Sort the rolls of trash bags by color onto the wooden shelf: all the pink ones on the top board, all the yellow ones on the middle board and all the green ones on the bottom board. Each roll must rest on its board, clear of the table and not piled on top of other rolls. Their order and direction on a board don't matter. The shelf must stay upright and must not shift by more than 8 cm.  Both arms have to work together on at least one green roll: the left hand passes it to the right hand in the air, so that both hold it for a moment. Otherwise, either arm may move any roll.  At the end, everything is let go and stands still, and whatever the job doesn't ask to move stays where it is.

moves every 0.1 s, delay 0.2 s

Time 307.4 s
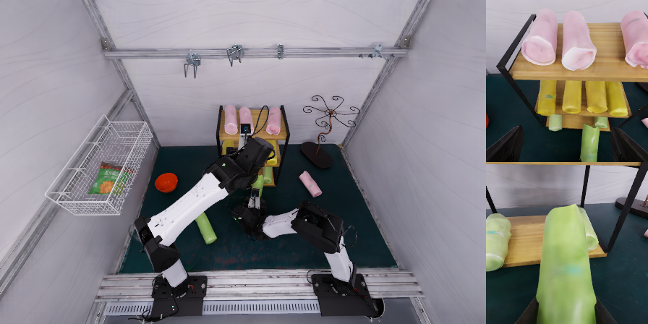C549 R515703376517527595598501482040 L499627375494542591600503506079

R496501542498495500490 L485518488499492503500
R496499544499494501490 L484517488500492503500
R494498541499494501490 L484518488500492504500
R493506540499493501490 L481521485499492505500
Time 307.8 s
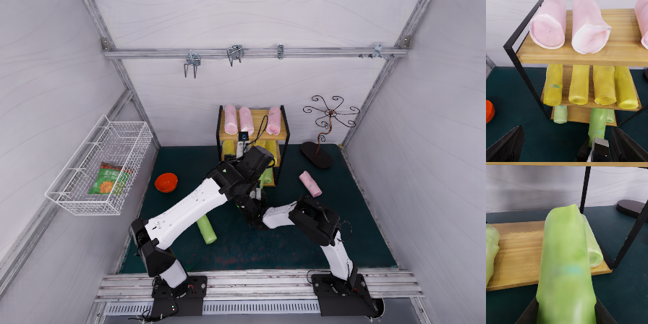C549 R516704389518527594598500481040 L496634371488544589599505510079

R493514539499493500490 L480522484499491505500
R492513528499493500490 L483516488500492504500
R492513522499493500490 L482516487500492505500
R491509519500493501490 L480518485501492506500
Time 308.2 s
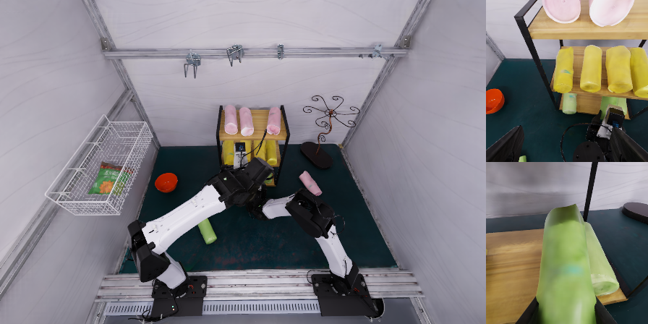C549 R518708401519528594598499481040 L491642366482546587598510515079

R489504518500493503490 L476523481500492507500
R492504515500494502490 L475523480500492508500
R493501510500495502520 L476520480501492507500
R491498507500495502520 L477520480501492508500
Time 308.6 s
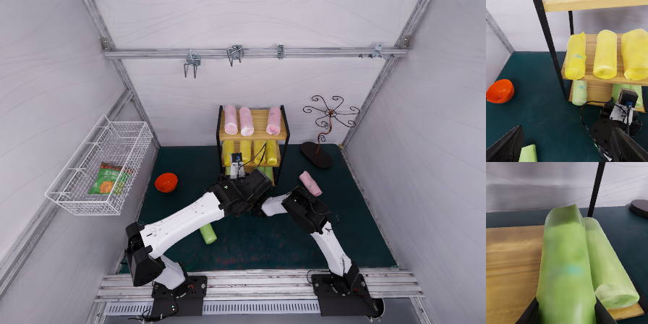C549 R518712405517529594598499482040 L486649360476546585597515520079

R491498504500495502519 L479520480501492508500
R492501502499495501500 L480519480501492508500
R492504490499495500500 L481519480501493508500
R491504480498495500500 L482519480501493508500
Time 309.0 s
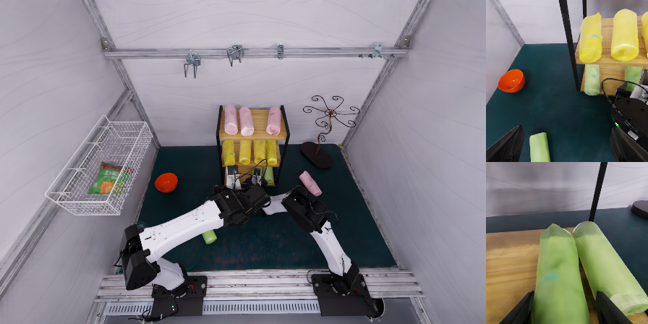C549 R517710406517527595598501482060 L482657353469546583595520524079

R491503466498495500500 L484518483501494507500
R491499455498496499500 L487517486501494506500
R492489455 L489516490501495506500
R507478465500498503516 L492518492501496507500
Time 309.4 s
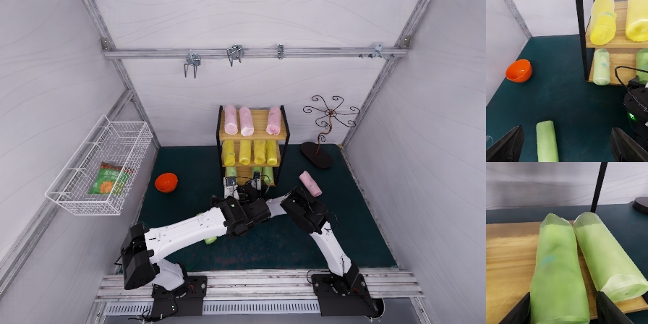C549 R516715398514530594599498486060 L479663347465547581593522528079

R524476472498499503516 L493520493500497507500
R536479475497498502508 L495522493500497507500
R527485485497498501500 L495515495500498507500
R528490490496496501500 L495516495500498506500
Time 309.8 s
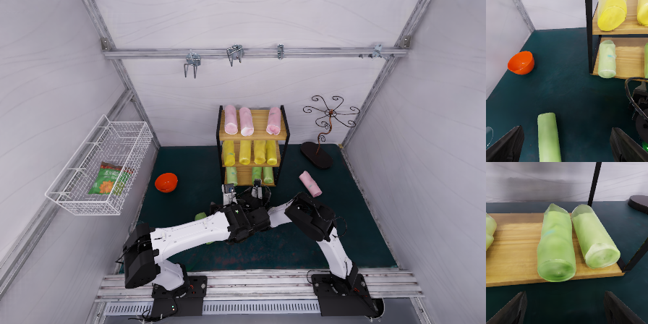C549 R520709387513530595599499487075 L478669344462547580593523530079

R529493493494493501500 L495519494500498506500
R538492490493491501500 L495523493499499506500
R526489494495491502500 L496519495500499506500
R523489495495489502500 L496519495500499504500
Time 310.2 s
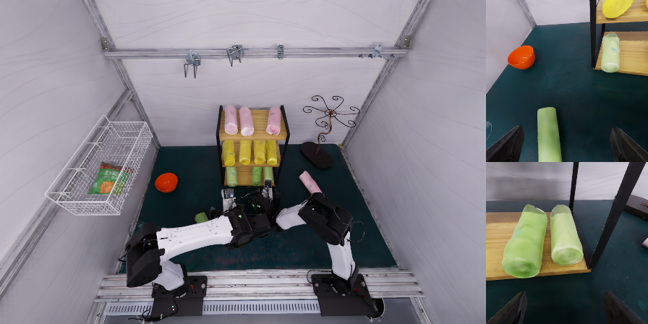C549 R532707385513534593599497487075 L477675342461547579592524531079

R524493496494487501500 L496521494499498503500
R532495493493486500500 L495525492499499503500
R524494496495488500500 L496520493499499503500
R520494495496486501500 L495521492499498502500
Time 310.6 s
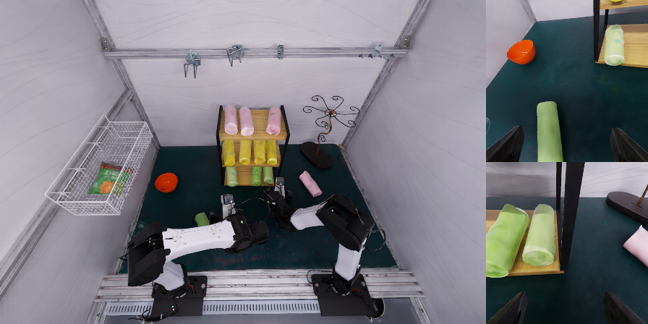C549 R545705384509539592600498492075 L476680340460547579592524532079

R521496495495484500500 L495521491498498501500
R529497493494482500500 L492525489498498502500
R521495495496485500500 L493520491498498503500
R518498493496483500500 L492520490498498502500
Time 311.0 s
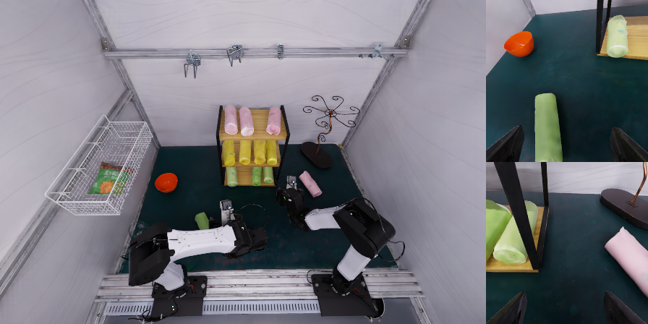C549 R557703384503543590600498498075 L475686337461548578592522533079

R518503490495482499500 L491520489498497502500
R527504489495481499500 L489523487498497502500
R519502490496484500500 L491518490498497502500
R515503490497482500500 L490517489498497502500
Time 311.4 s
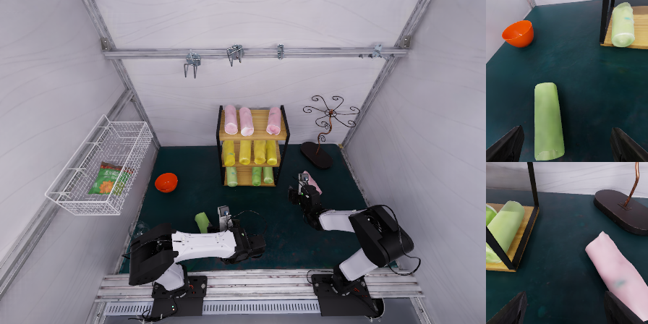C549 R569701385497545589600498504075 L473692333461550577592520534079

R515506488497480501500 L488517488498497502500
R522507487496480501500 L486519486498497503500
R516504488497483501500 L487516489498497503500
R505504488498481501500 L489514491498497503500
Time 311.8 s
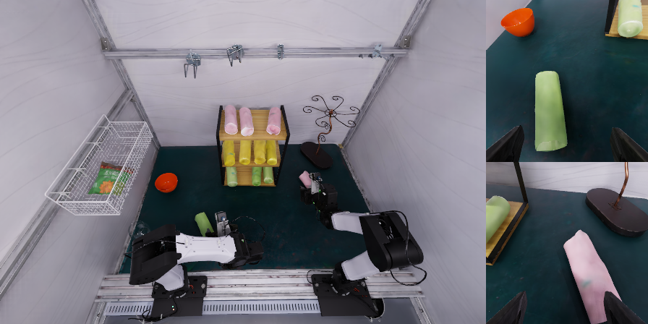C549 R582702385491547588599498511075 L471697330461552576592518535079

R500505488499482502500 L489512492499497503500
R500505489499483502500 L489511492499497504500
R501506490499486502500 L490509492498497505500
R497508491498486503500 L490507494498498505500
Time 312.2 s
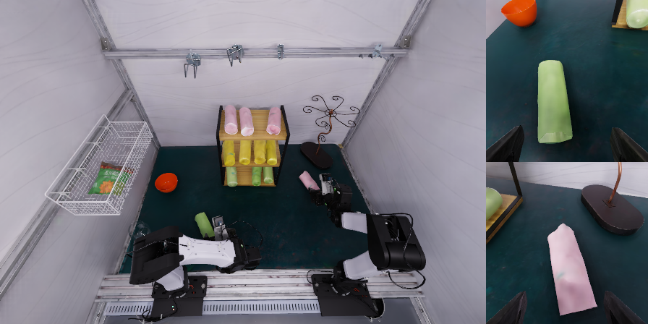C549 R589702384484547587598498519075 L469700327460553575592516537079

R495508491498487503500 L490506495498498506500
R495506492498488503500 L489505495499498506500
R495504494499489503500 L491505495499499506500
R495503495499490503500 L490505495499499507500
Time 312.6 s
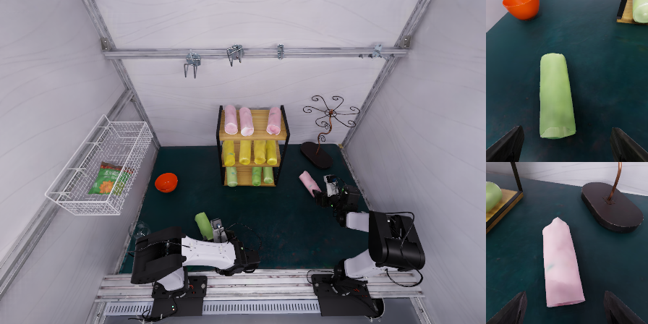C549 R593704382479548585597499524075 L469702326460554574591514539079

R496503495499490503500 L490505496498499507500
R494502495500491502500 L491503497498499507500
R491501495500492502500 L491502497499499507500
R489501495500492503500 L492501498499499507500
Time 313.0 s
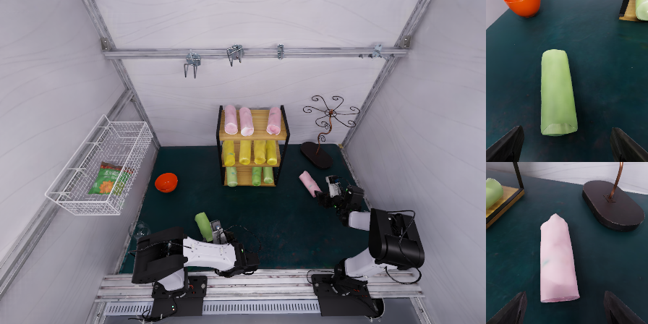C549 R595705382477548585596499527075 L468703325460555574591514539079

R489500496499493503500 L492501498499500508500
R489500496499494503500 L491501498499500508500
R490500496499494503500 L491500499499500508500
R491500496500495502500 L492499499499500507500
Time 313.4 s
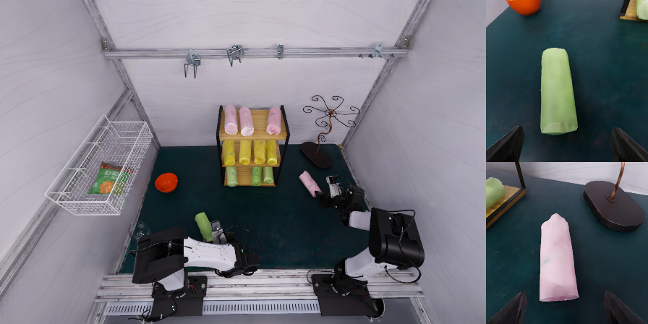C549 R594705382475548584596499529075 L468704325460554573591514540079

R493500497500496502500 L493498499499500506500
R496500498 L495498500499500504500
R498501498 L497499500
hold
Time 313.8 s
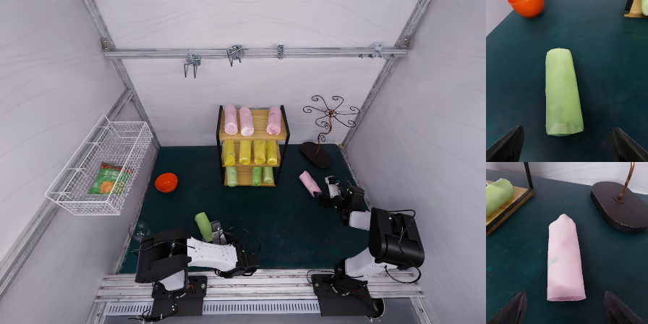C549 R592705381470547583594501533075 L466704324457553573590519540079

hold
hold
hold
R499512509500499499500 L495510507
